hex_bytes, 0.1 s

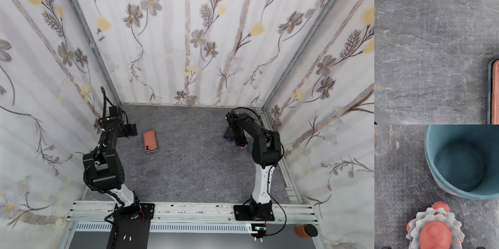R 392 833 504, 50 87 -3, -3 -1 -100, 66. L -332 762 497, -11 92 39, 97 0 25, 95. Camera 891, 3 80 60, 100 -4 0

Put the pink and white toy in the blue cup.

80380481B7F68028014EC800800800800800800005
